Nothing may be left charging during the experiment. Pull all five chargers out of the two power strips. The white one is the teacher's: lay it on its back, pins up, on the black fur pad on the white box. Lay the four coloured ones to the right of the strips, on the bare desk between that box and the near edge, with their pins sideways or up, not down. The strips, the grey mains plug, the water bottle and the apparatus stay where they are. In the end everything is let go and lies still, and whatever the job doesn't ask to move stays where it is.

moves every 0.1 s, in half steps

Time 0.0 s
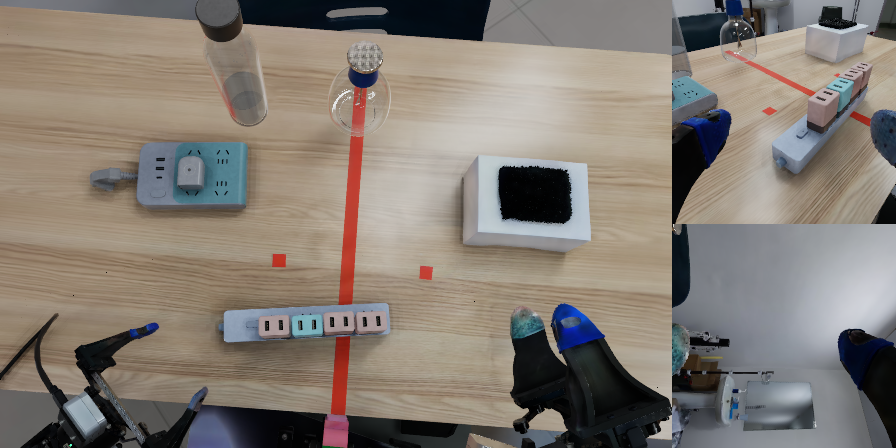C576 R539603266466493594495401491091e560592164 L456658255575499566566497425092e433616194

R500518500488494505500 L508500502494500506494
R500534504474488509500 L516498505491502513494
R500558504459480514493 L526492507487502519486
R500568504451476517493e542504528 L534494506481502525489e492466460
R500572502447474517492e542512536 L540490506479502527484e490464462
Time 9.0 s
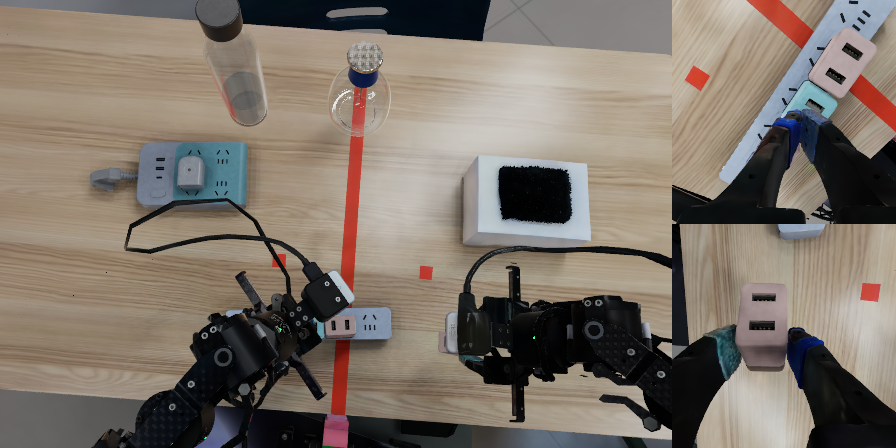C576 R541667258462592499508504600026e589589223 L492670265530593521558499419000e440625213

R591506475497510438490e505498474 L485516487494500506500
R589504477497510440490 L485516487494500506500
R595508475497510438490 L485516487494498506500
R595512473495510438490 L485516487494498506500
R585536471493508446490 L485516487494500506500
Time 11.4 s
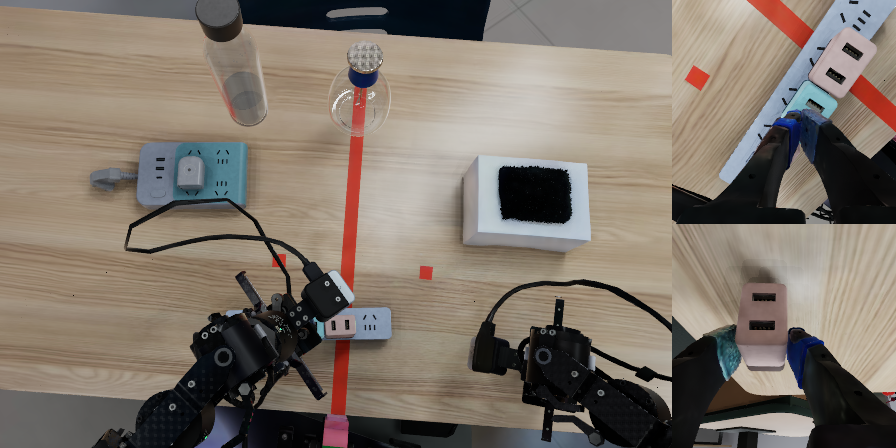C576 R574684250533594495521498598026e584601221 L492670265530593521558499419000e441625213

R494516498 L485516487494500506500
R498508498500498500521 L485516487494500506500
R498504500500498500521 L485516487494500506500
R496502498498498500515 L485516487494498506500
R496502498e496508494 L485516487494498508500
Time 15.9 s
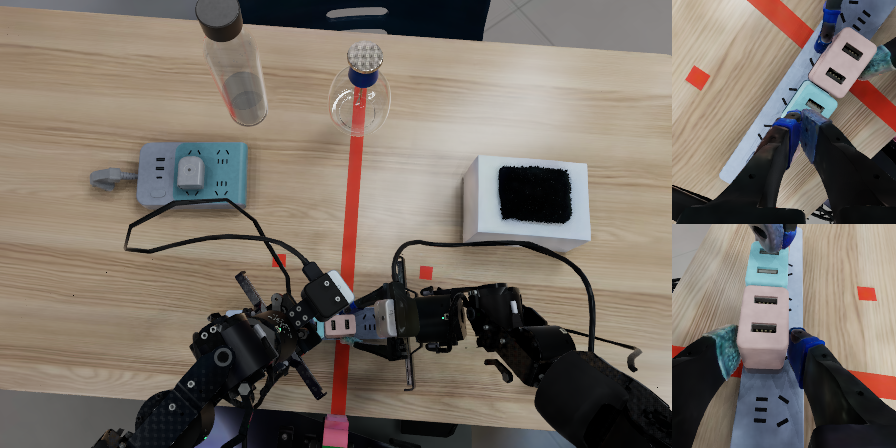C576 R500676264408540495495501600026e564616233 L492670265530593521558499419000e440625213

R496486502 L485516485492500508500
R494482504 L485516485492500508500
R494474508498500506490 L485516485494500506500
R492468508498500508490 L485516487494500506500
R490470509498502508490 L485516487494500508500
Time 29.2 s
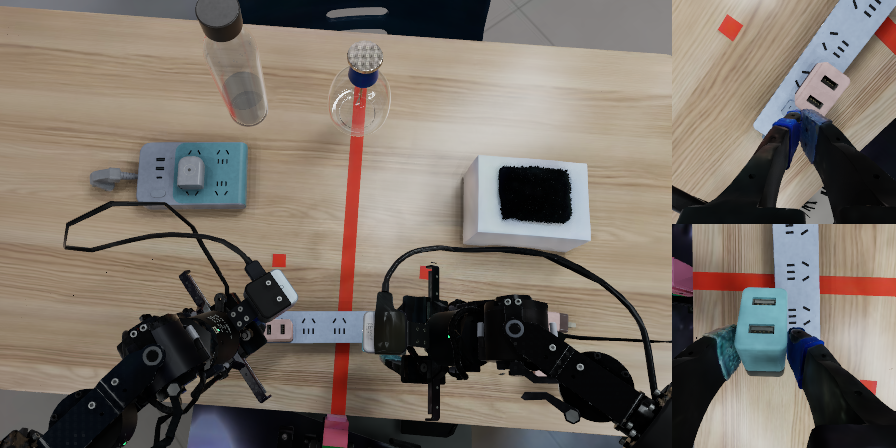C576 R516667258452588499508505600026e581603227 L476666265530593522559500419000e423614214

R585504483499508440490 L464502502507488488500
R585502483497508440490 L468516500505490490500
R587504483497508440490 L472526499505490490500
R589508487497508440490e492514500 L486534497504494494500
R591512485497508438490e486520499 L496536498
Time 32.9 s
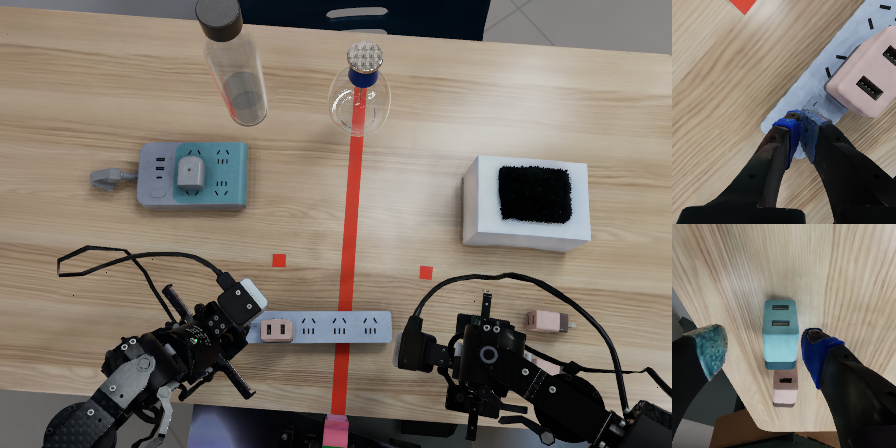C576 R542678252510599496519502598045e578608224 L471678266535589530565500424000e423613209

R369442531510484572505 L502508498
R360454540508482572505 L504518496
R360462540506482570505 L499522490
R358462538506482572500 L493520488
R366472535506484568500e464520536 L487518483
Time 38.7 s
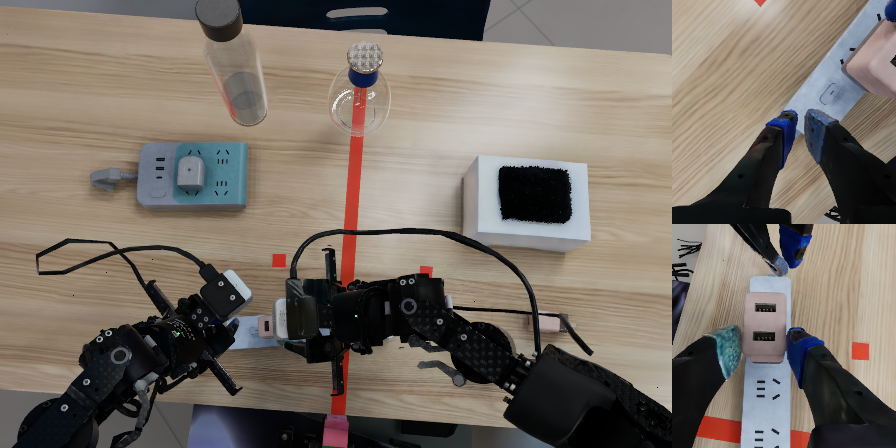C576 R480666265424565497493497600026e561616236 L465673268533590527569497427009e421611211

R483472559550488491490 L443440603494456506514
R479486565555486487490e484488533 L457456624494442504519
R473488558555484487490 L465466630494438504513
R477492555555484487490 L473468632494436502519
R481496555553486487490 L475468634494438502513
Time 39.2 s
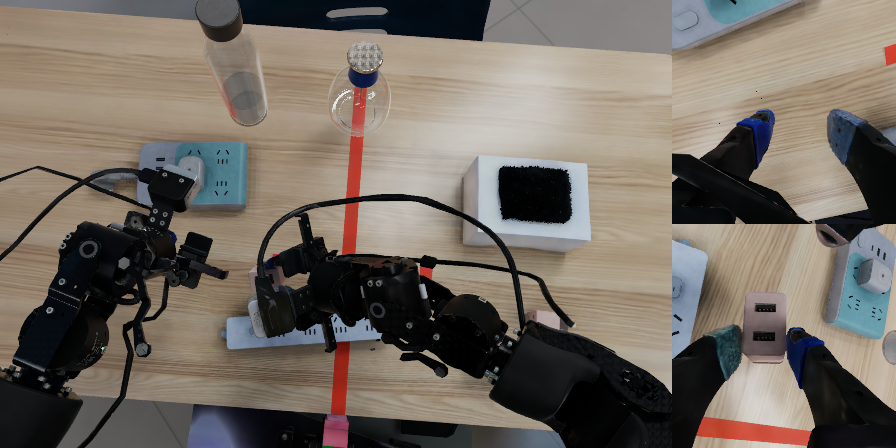C576 R477664280432570522478453586026e558614242 L451667293510596526596497472039e428615228

R479496557553486487490 L477476631494442504517
R479496557555486485490e468512502 L477482631494444504511
R479496557555484485490e466516496 L496500606500468500507
R477498553550488489490 L510516582506490498500
R473508558546490490490 L512514543
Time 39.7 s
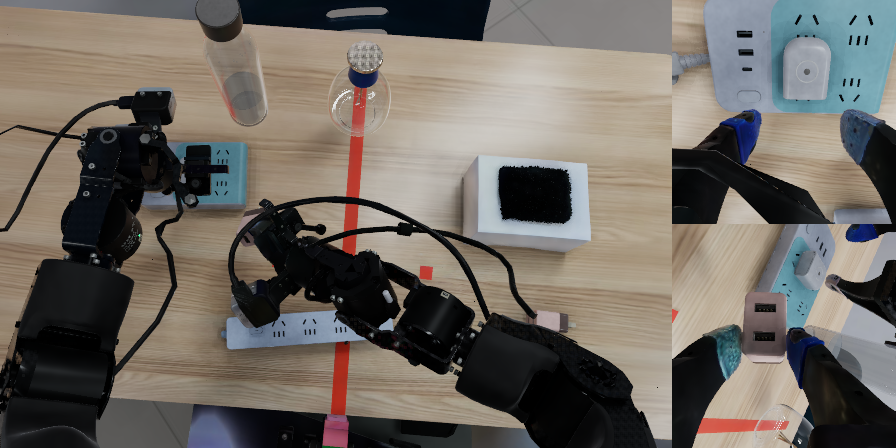C576 R472664295437562546461423551026e550615244 L447671314500598521600499503053e440613249

R469520556539490488490 L509500520
R466532546522494493490e432510502 L507488516
R470538538506498498490e428512494 L505488514
R485526521 L503490512
R501510510 L503490512
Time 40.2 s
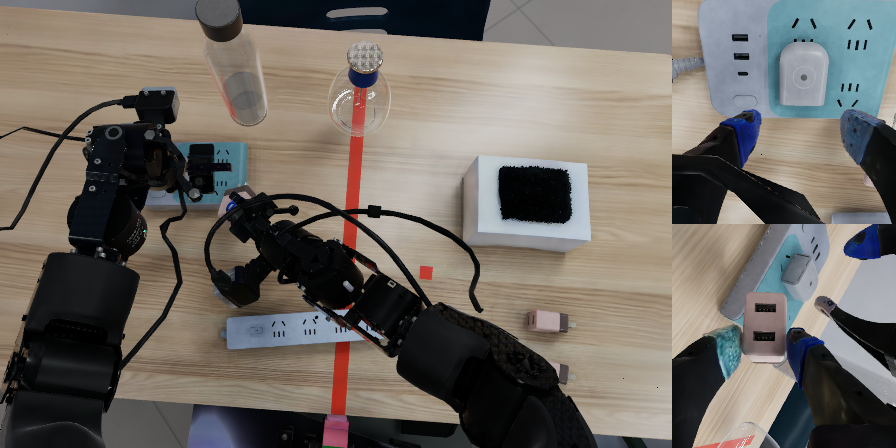C576 R465671303437559551455419538026e537616245 L447671315500598522600499503053e442613250

R500498504 L503492510
R498496502 L502494506
R500496504 L502498504
R500496502
R498496502
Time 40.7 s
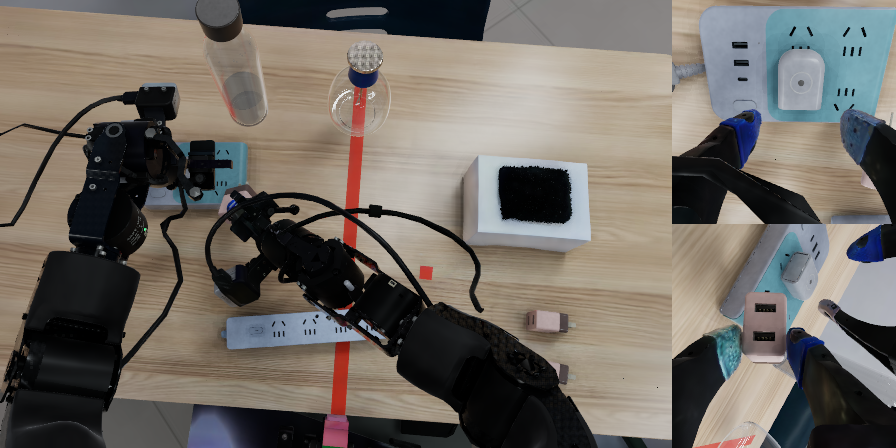C576 R465670303437559551456419538026e537616245 L447670316500597523600499503053e442612251

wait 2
L500522506
L501546510500504500500
L500556506496502500495
L502550508496500500495
L504526508
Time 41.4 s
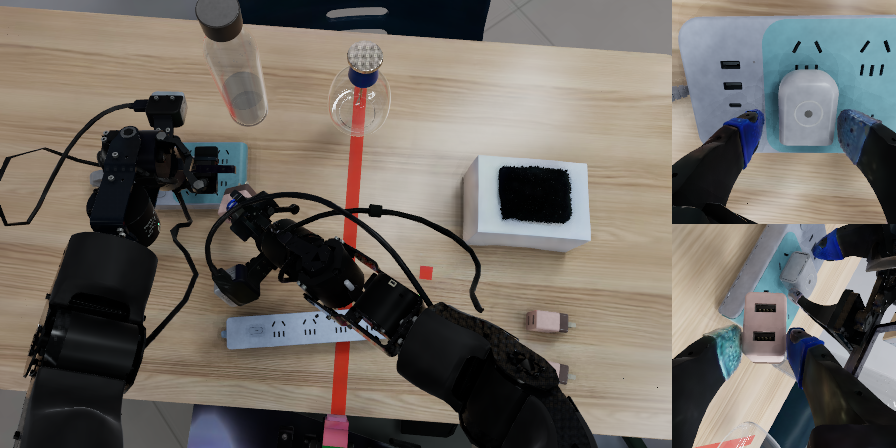C576 R465670303437559551456419538026e537616245 L447680318500597523600499501049e447610255

L506506504
L502498502500500500474
L500500500500500500474
L498502498500500500485
L498502498500500500488
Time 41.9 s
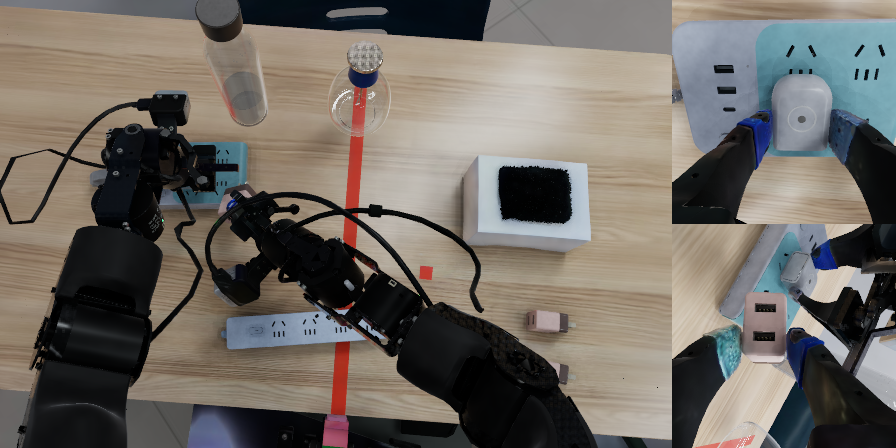C576 R465670303437559551456419538026e537616245 L448680319501597523600499501035e449610256

L498502498500500500488
L500500498500500500488
hold
hold
L504498496500500494490
L506496494499500488490
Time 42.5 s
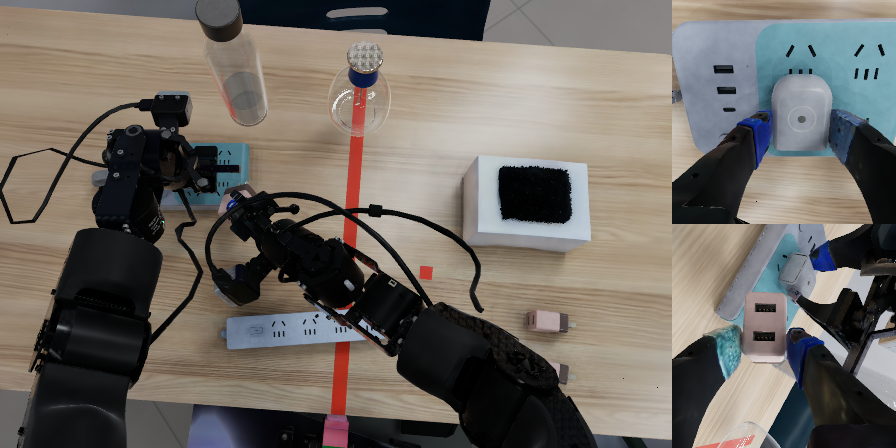C576 R465670303437559551456419538026e537616245 L448680319502597523600498500035e448610255

L509496489499500490490
L515498485
L513502487
L508502494
L504504500500498504490
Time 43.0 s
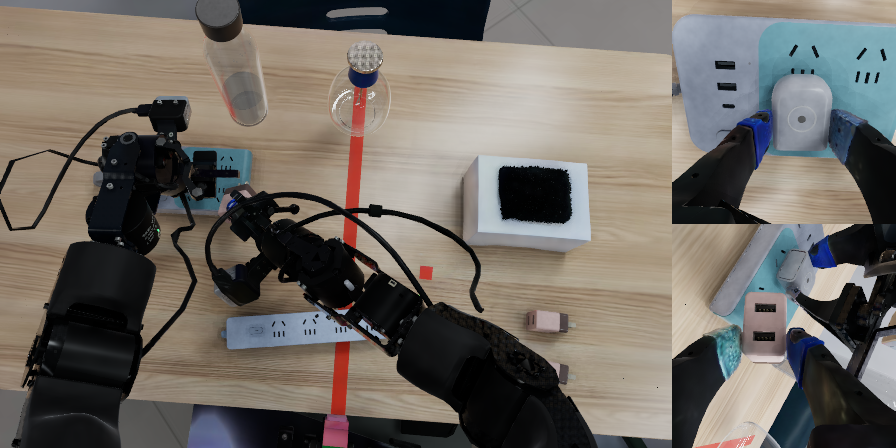C576 R465670303437559551456419538026e537616245 L449680317504597523600496500035e446612253

L502506502501498510490
L504504502500500506490
L504500502
hold
hold
R486512503
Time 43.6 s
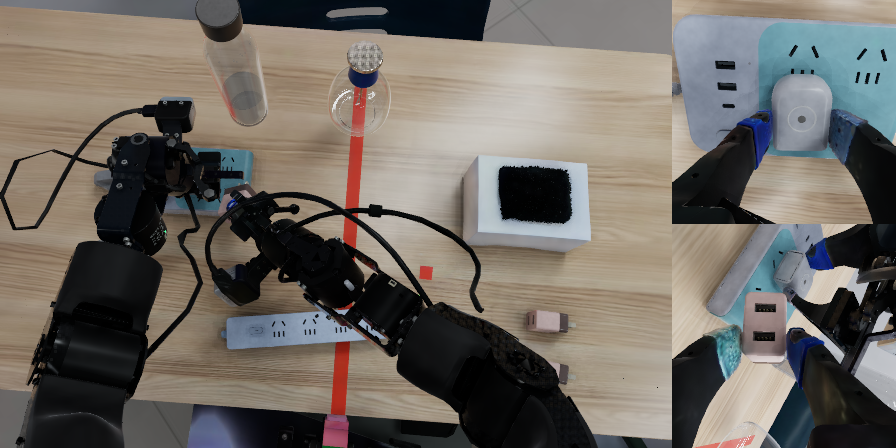C576 R465671303437559551456419539026e536616245 L449680317500597523600499500035e447612253

R474522507500496500490
R482528503
R502528502
R516532495
R520532493
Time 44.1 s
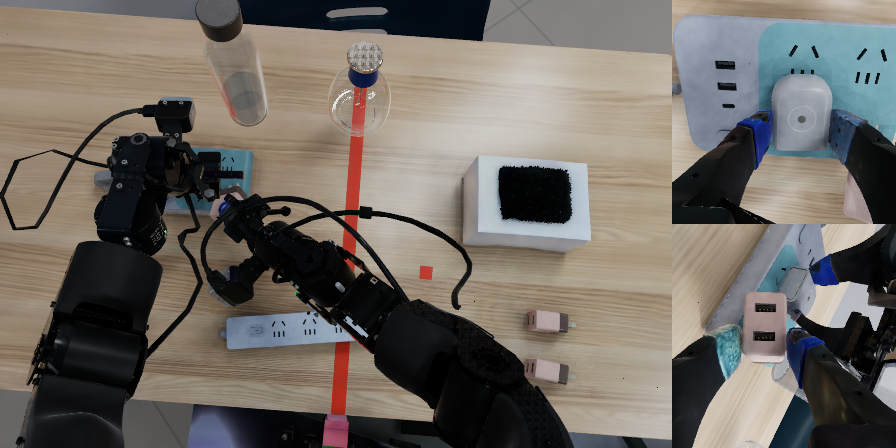C576 R461674303434555551458417536026e530615246 L449680317500597523600499501035e447612253

R516526493
R516524495498502492490
R516522495496502492490
R514522495496502492490
R514522495496502492490
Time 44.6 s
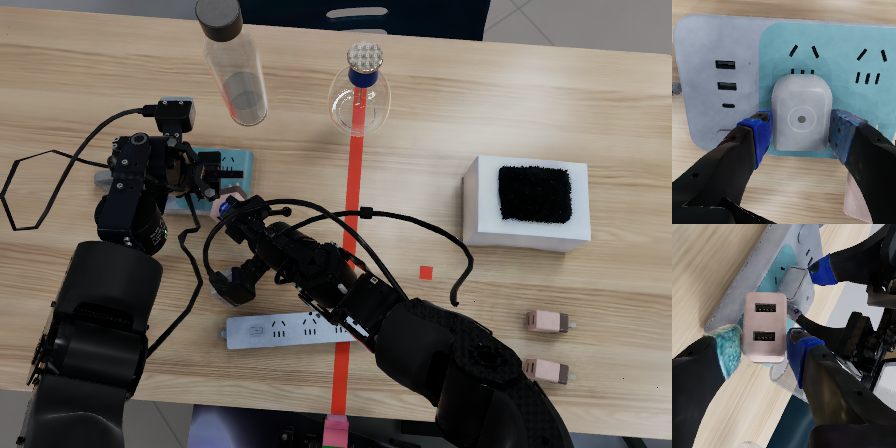C576 R461674303433554551459416535026e530615246 L449680317500597523600499501035e447612253

R514522495496500492490
R514522495496502492490
R514522495496502492490e501508490
R514522495496502494490e501508490
R514524493492504494490
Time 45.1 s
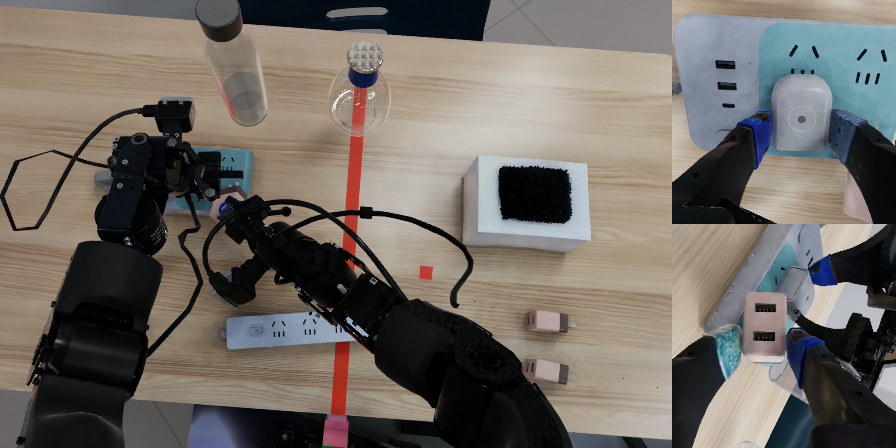C576 R461674303433554551459416535026e529615246 L449680317500597523600499501035e447612253

R514520495494502494490
R514520495496500492490
R514520495498500492490
R514520495498500492490
R514520495496500492490
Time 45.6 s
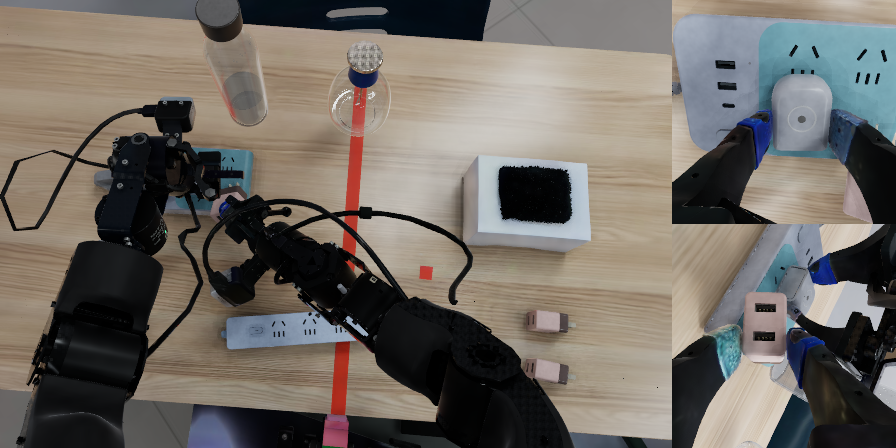C576 R461674304433554551459416535026e530614247 L449680317500597523600499501035e447612253

R514520495496500492490e501508490
R514520495496500492490e501510490
R514520495496502494490
R514520493496502494490
R514520493496500494490
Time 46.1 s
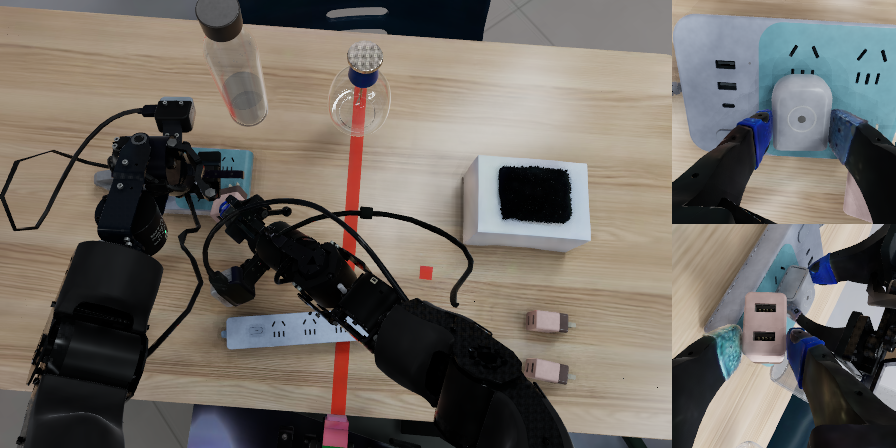C576 R462674304433554551459416535026e529615246 L449680317500597523600499501035e447612253

R514520493496500492490
R514520495498500492490
R514520495498500492490
R514520493496500492490
R514520495496500492490
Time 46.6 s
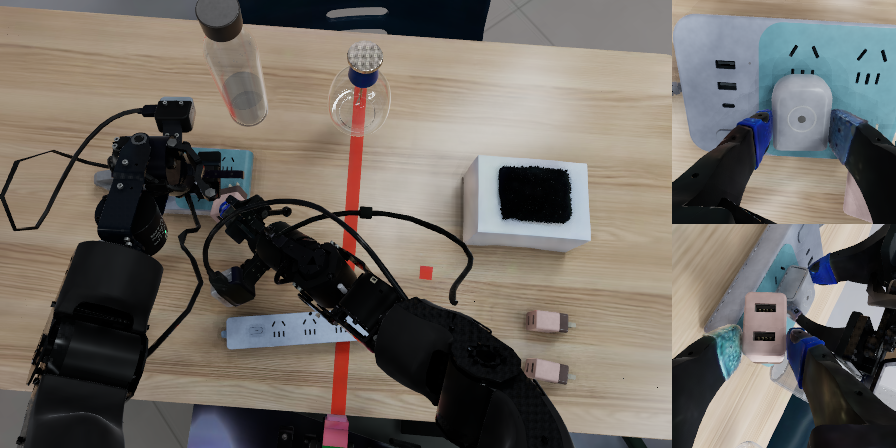C576 R462674304433554551459416535026e529614247 L449680317500597523600499501035e447612253

R514520495496500492490
R514520495496500492490e501508490
R514520493496500492490e501510490
R514520493496500492490e501510488
R514520493496504494490
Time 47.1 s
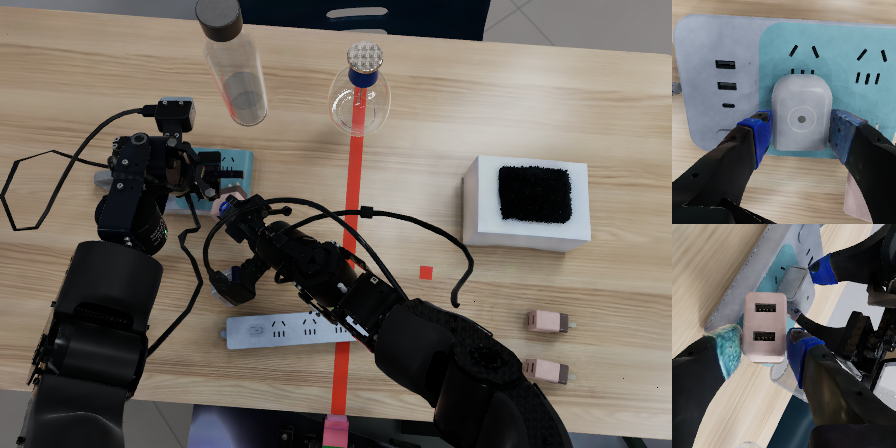C576 R462674304433554551459416535026e529615246 L449680317500597523600499501035e447612253

R514520493496502494490
R512520493496502494490
R512520495496500494490
R514520493496500492490
R514520495498500492490
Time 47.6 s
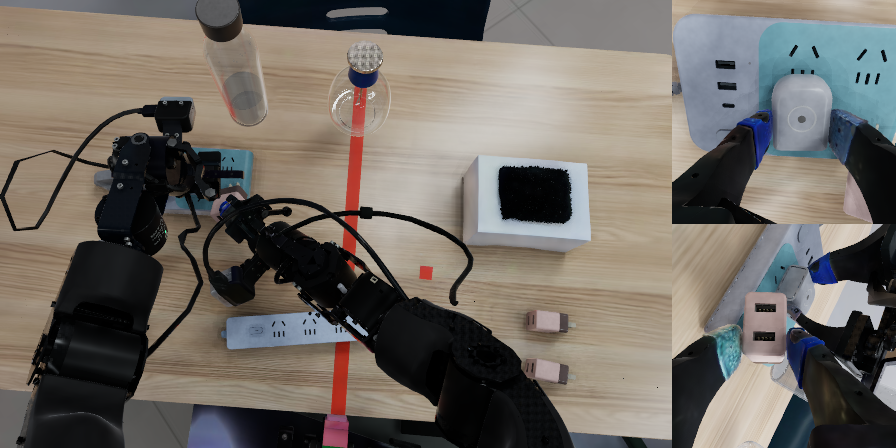C576 R462674304433554551459416535026e529614247 L449680317500597523600499501035e447612253

R514520495498500492490
R514520493496500492490
R514520493496500492490
R514520495496500492490e501508490
R516522491496500492490
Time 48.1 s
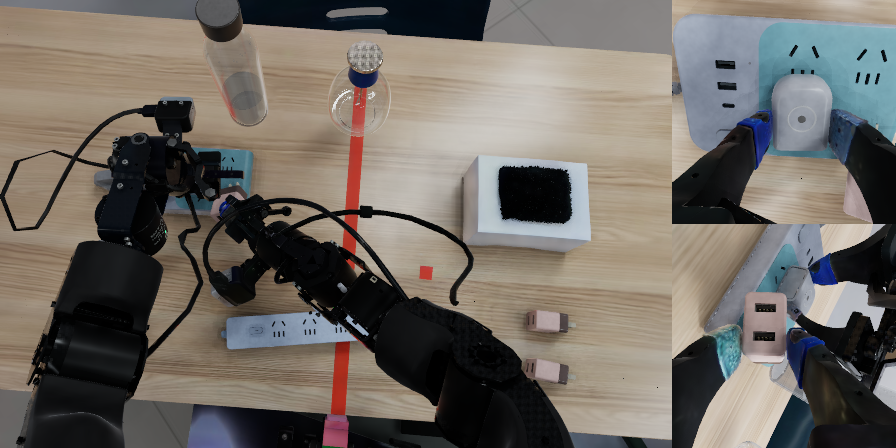C576 R462674304433554551459416535026e529614247 L449680317500597523600499501035e447612253

R520526491496502494490
R517526489496502494490
R517526489496502492490
R518526491494502492490
R518526491494502492490
R518526491495500490490
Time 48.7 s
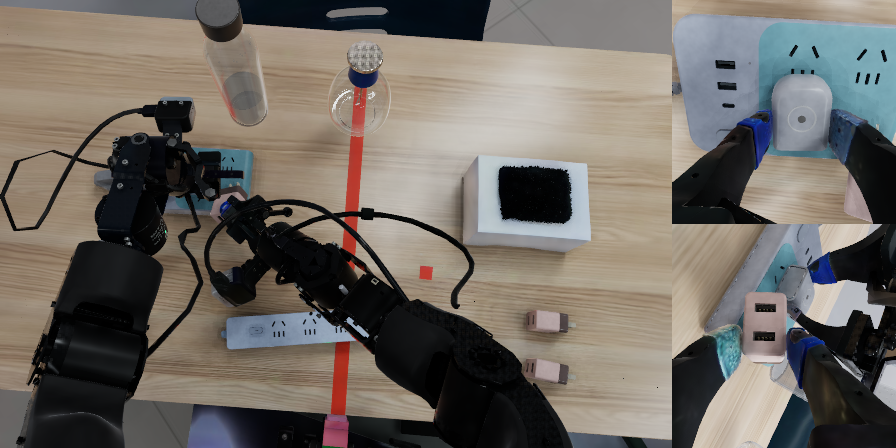C576 R462674304433553552460415535026e529615246 L449680317500597523600499501035e447612253

R518526491495500490490
R518526491493500490490
R518526491493502490490
R518526491493502490490
R518526491495500490490
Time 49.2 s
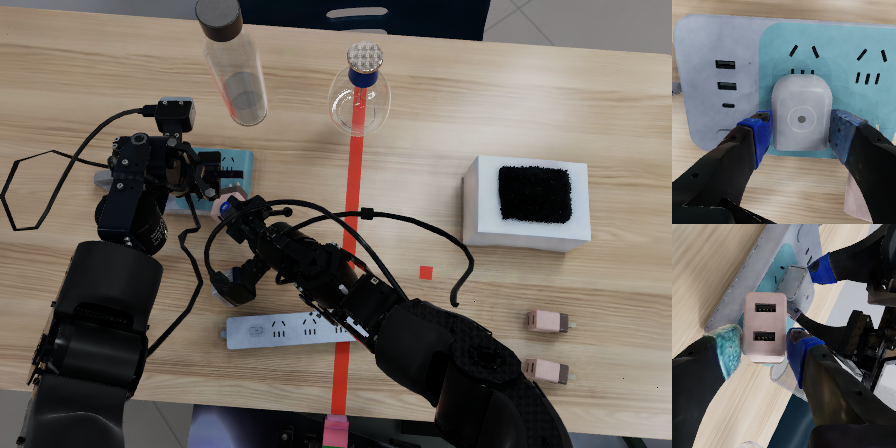C576 R462674304433553552460415535026e529615246 L449680317500597523600499501035e447612253

R518526491495500490490
R518526491495500490490
R518526491493500490490
R518526491493502490490
R518524491493502490490 L502496504498500496490
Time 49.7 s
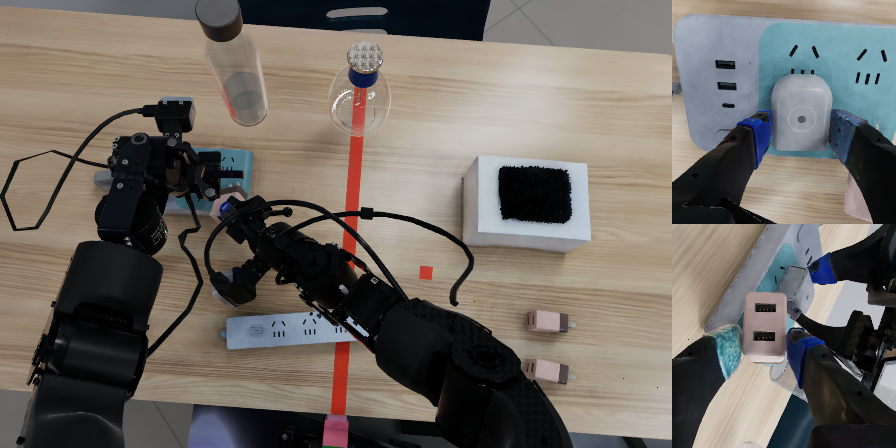C576 R462674304433553552460415534026e529614246 L449680317501597523600499501035e447612253

R518526491493500490490 L502490508495500490490
R518526491495500490490 L503486510495500488490
R518526491495500490490 L503480512497498486490
R518526491493500490490 L503474510499498490490
R518526491493502490490 L500470508502498494490
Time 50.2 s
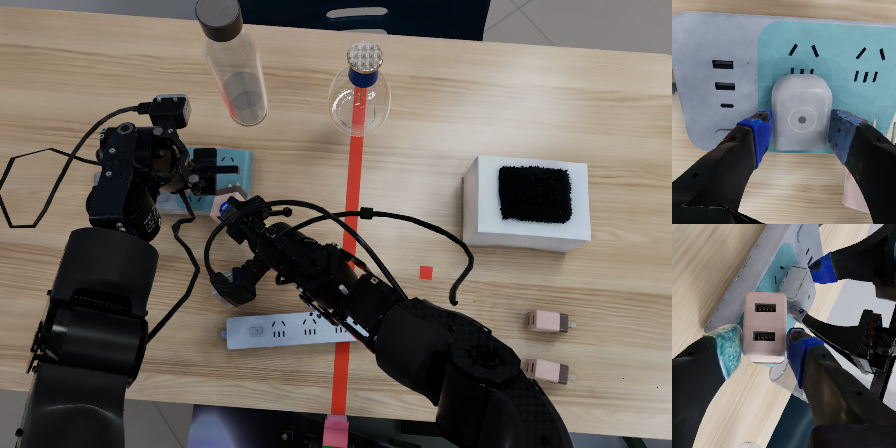C576 R462674303433553552460415534026e529614247 L449680316506598518600494502036e448610256

R518526491493502490490 L505474510
R518526491493502490490 L507476514504502494490
R520526491495502490490 L507476518504502496490
R520526491495500490490 L507476518504502496490
R520526491495500490490 L507476518504500496490
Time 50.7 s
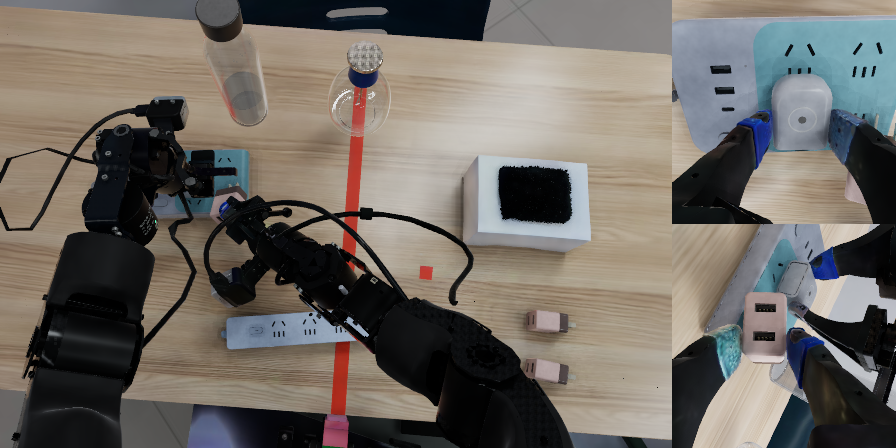C576 R461674303433553552460415534026e529614247 L449679315506598517600493502036e447610255

R520526491493500490490 L505476518506500496490
R518526491493500490490 L505478518506500496490
R520526491493502490490 L507482518506502496490
R518526491495502490490 L498502502
R515526489494500492490 L491518480492498504490
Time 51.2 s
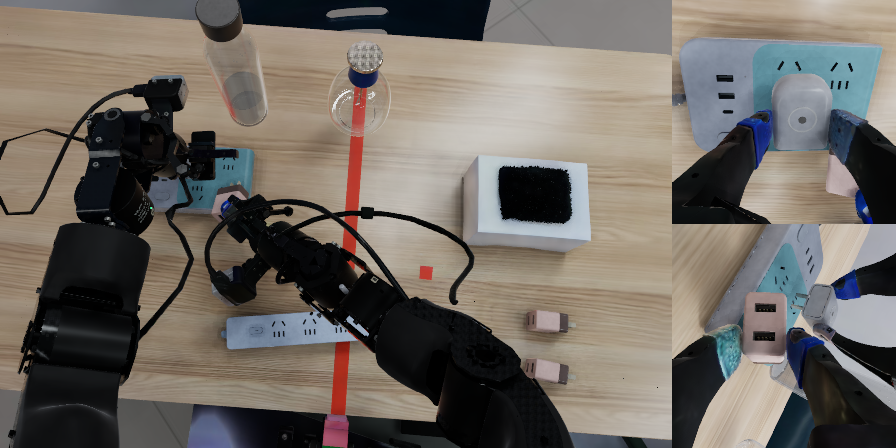C576 R462674304433553552459415535026e530614247 L451674320511597522599489500036e446609256

R515526487494500492490 L491518482494498504490
R515526489494500492490 L493514486
R515526489495500490490 L495510490
R515526489495500490490 L496504494
R515526487495498490490
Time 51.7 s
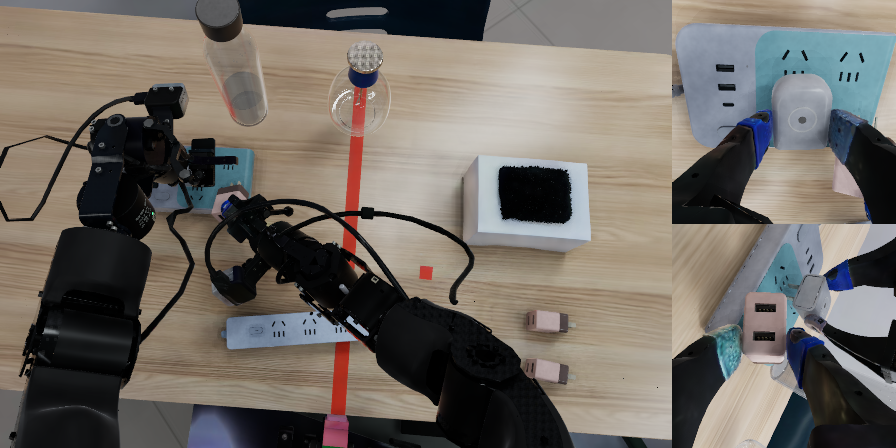C576 R462674304433553552460415535026e530614247 L450676318509597520600490501036e446610255

R515526487495498490490
R515526487493498490490
R515526487493500490490
R513500489495500490490 L498480500505500510490
R511476489495498490490 L498462500509500520490
R537452474494500494490 L504438498521504511490
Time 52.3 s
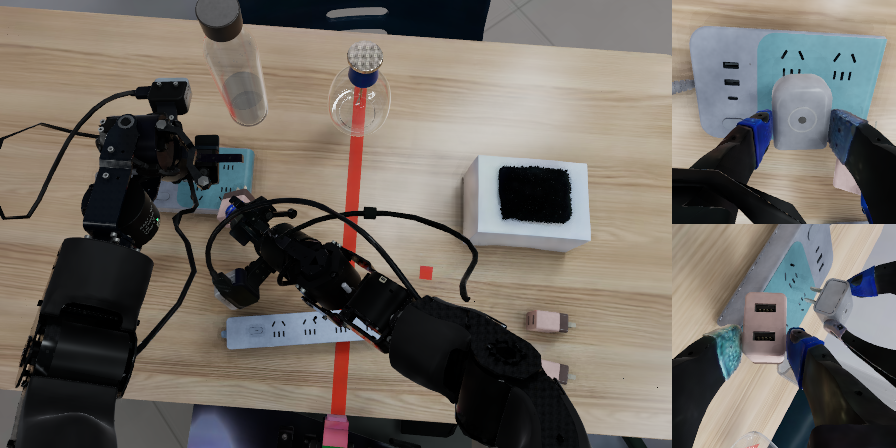C576 R466674301438560550454420539026e536615246 L452670319503597525600497501036e444612251

R552428463498506498490e607516470 L505426488526504499490
R572428460490520495490e597524447 L519438481537504486490
R582432462481536491490 L535456476543504478490
R591440471479546487490 L546478467541506474490
R589454479479546485490 L546486467541506474490
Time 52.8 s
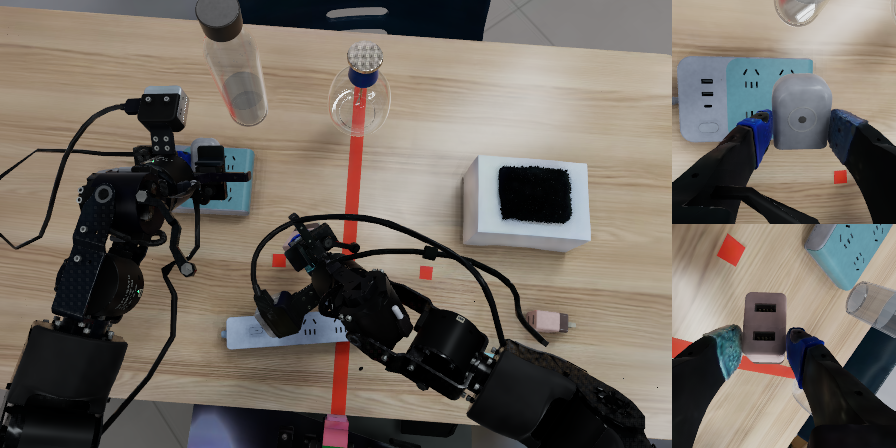C576 R490669289464581547455441567026e555618237 L460656316518580557598483494036e437620234

R583464484479546483490 L547488471541506472490
R585466485479548483490 L550488469541508472490
R594468493483546477490 L551488471541506472490
R590472489481546477490 L553488471540506470490
R592472491479548477490e515486511 L551488473540506470490
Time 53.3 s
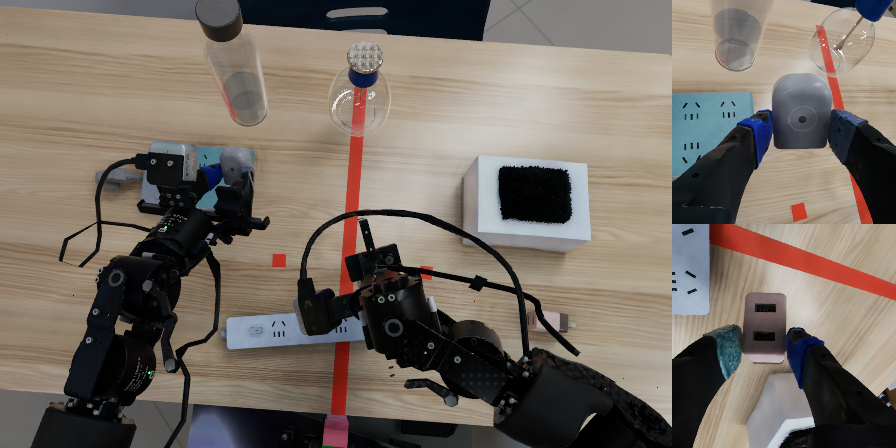C576 R514668278499596528477473593026e561616236 L471649311537545581591466477036e439624217

R594474489479550477490e532460534 L549486473540506470490
R600474493481552475490 L549488475538506470490
R604478488481548473490 L549490475538506470490
R606496490482542469490 L553486475540506470490
R602514491486538467490 L553486475541506472490
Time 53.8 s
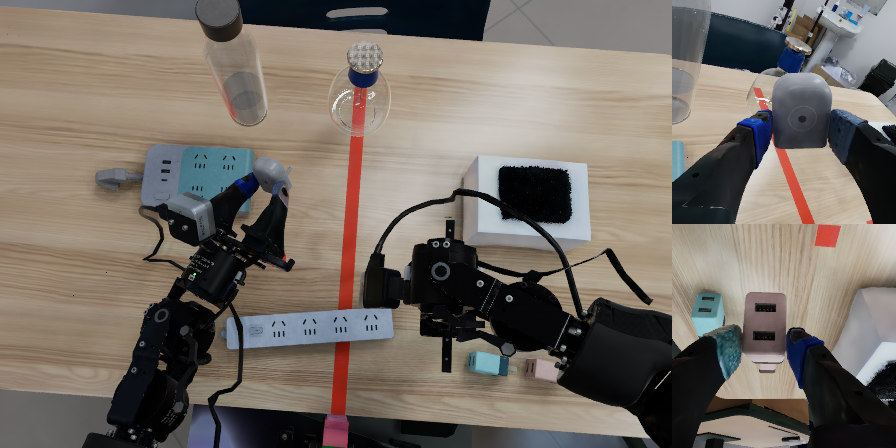C576 R539667271528596498511499599026e569602246 L483643305548500588580458457035e445627211

R572538494493524472490 L555486477541506472490
R548552499499512476490 L555482481541506472490
R528556499501506480490 L546478490533506476490
R520554497503502484490 L538482494525506483490
R508528506505502490490 L520488501514502491490
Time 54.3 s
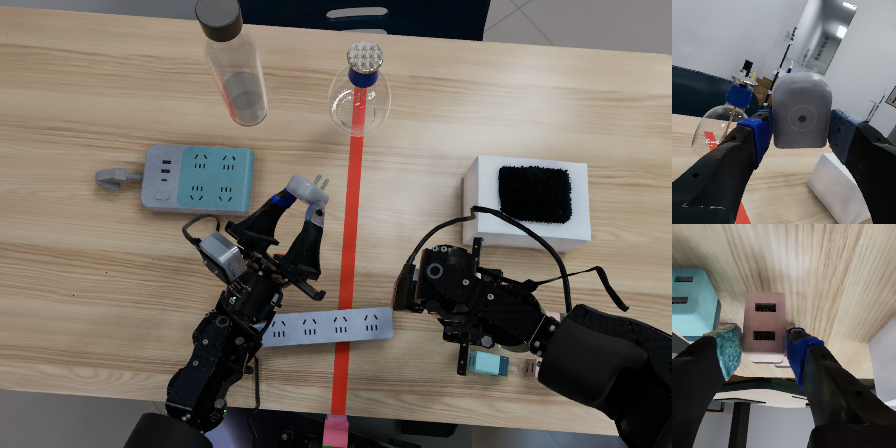C576 R552679267546588489520502598026e566606244 L493640300549468581570459442035e452629216

R498508508506502498490e490514493 L510494503e499500516
R491496517508500502490e496508496 L502494504e493498510
R489496517508502502490 L500494502
R491492519508502502490 L494494506
R491494519508502502490 L498496504
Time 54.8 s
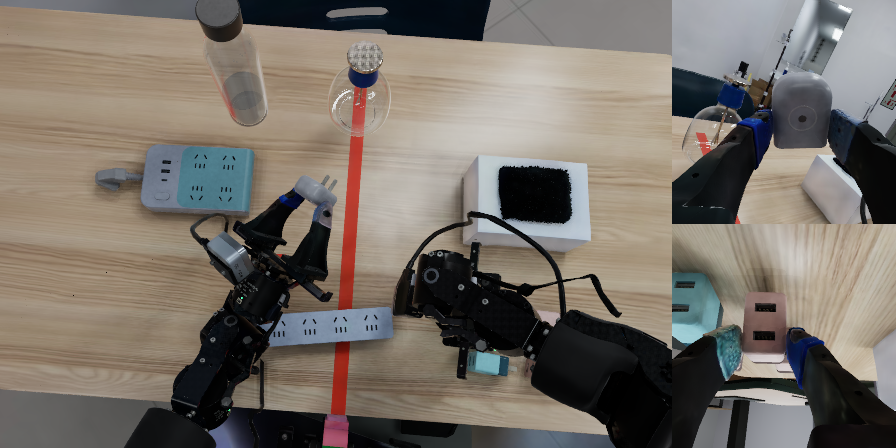C576 R552680267546588489519502598026e565608243 L494640300549467580569458441035e452629217

R493494514506502502490 L498496504
R494496508 L498498502
R496498506
hold
hold
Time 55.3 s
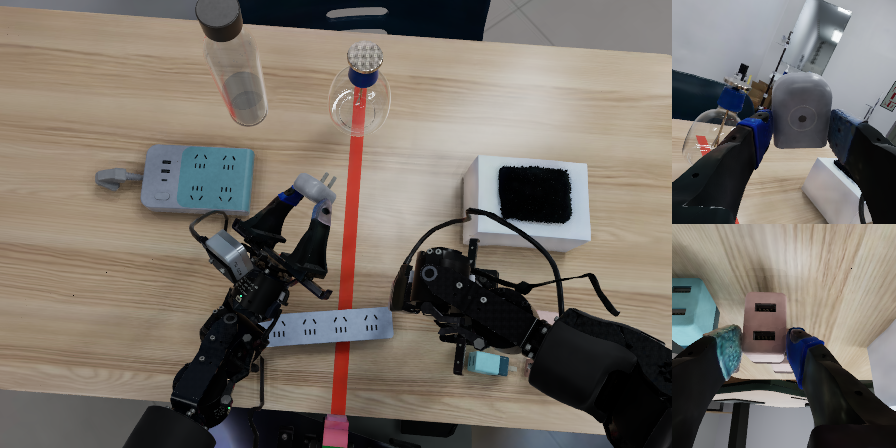C576 R551680268546588491519500598026e565608244 L494639301549466580569458441035e452629217

hold
hold
R502512500
R500524500
R500522498
R500516494e491524478
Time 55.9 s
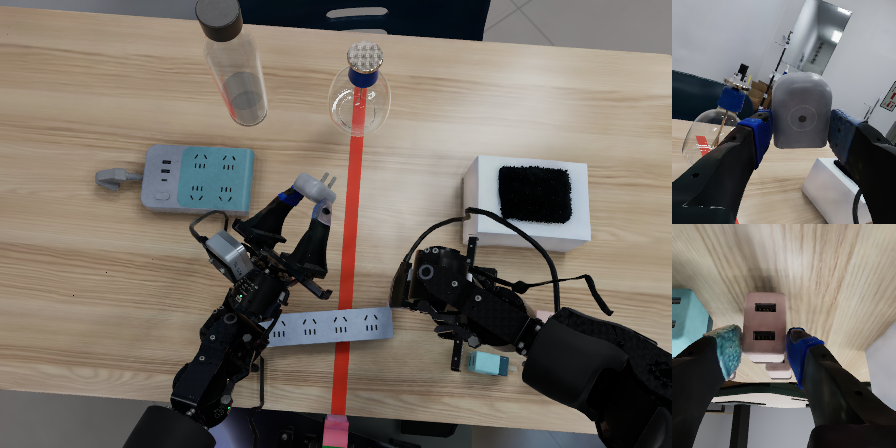C576 R551682269546588492520498598026e563609243 L494639301549466580569458440035e452629218

R502508496500500500521e495520480
R498506492498502502521
R498502498498500500515
hold
hold
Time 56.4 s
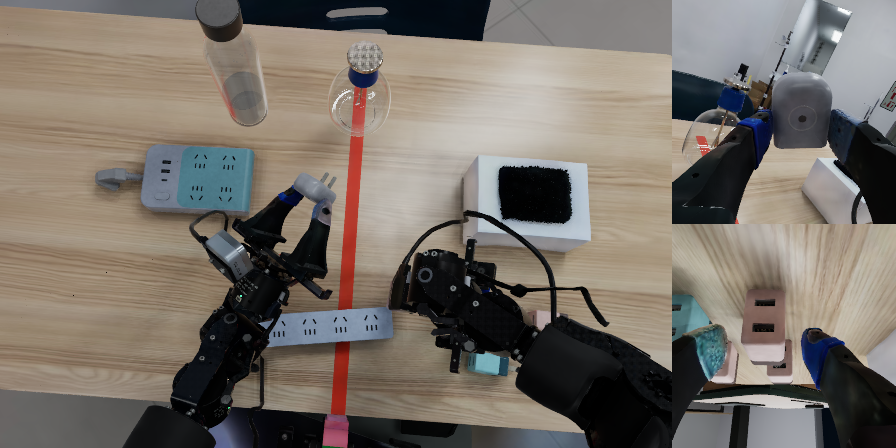C576 R551683269546588492520499598045e563611241 L494639301549466580569458441035e452629218

hold
hold
R484476501503500516500
R468450506506500532500
R449426519504516546500
R434416534501532554500
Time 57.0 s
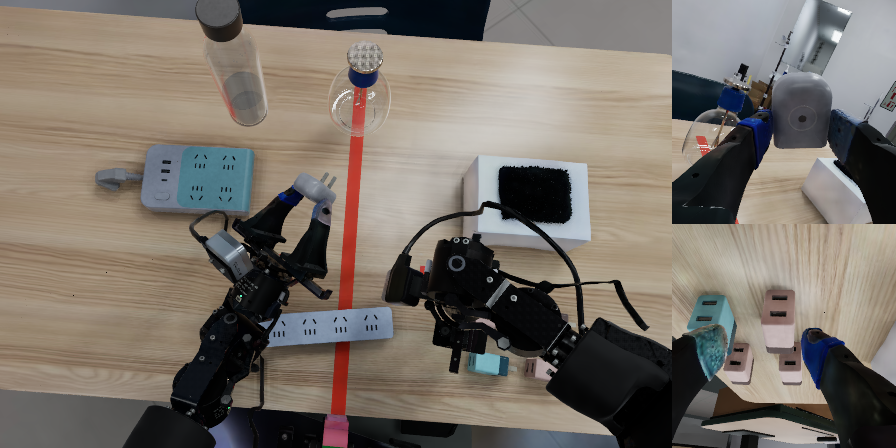C576 R543674269523597488528505596045e569608240 L494639301549466580569458441035e452629218

R430422548495548552506
R438438547486558547506
R449448549482564541507
R446452545480564543505e495480524
R448452545478566543506e497486516
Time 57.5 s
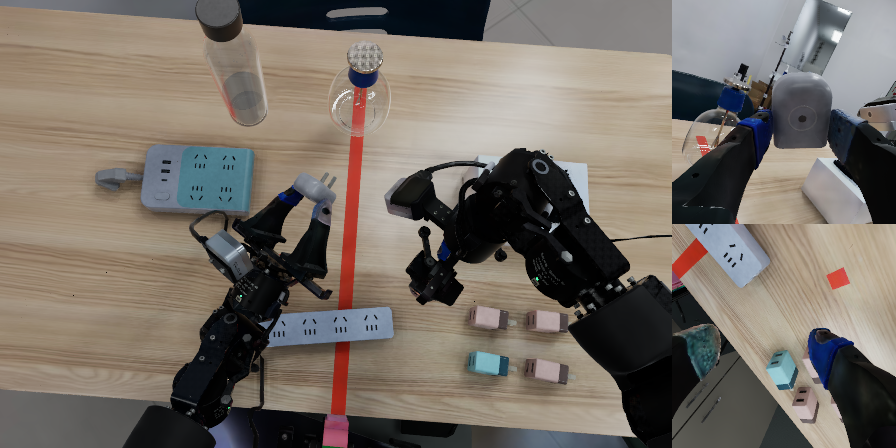C576 R527659279472593476563536568054e568604245 L494639301549466580569458441035e452629218

R450452547480566543500
R448454543480566545505
R446454543478564545500
R446456539476564545505
R440452541479566549500
